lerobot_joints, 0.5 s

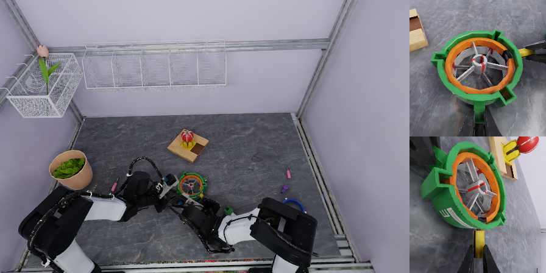R joints 62 97 34 14 45 -18, 269 -62 35, 84 6 -54, 49 -51 71, 12. L joints -29 99 32 27 26 22, 300 52 28, 39 -72 -57, -88 -48 0, 12. Camera -106 -60 888, 63 -1 -78, -2 -100 -1
{"right_j1.pos": 61.9, "right_j2.pos": 97.3, "right_j3.pos": 33.8, "right_j4.pos": 13.9, "right_j5.pos": 45.2, "right_j6.pos": -17.6, "right_grip.pos": 13, "left_j1.pos": -28.7, "left_j2.pos": 98.6, "left_j3.pos": 31.8, "left_j4.pos": 26.8, "left_j5.pos": 25.9, "left_j6.pos": 21.8, "left_grip.pos": 13}

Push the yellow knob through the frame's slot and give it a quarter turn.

{"right_j1.pos": 62.0, "right_j2.pos": 96.8, "right_j3.pos": 33.4, "right_j4.pos": 13.9, "right_j5.pos": 45.1, "right_j6.pos": -17.6, "right_grip.pos": 0, "left_j1.pos": -28.7, "left_j2.pos": 98.6, "left_j3.pos": 31.7, "left_j4.pos": 27.2, "left_j5.pos": 25.4, "left_j6.pos": 21.3, "left_grip.pos": 0}
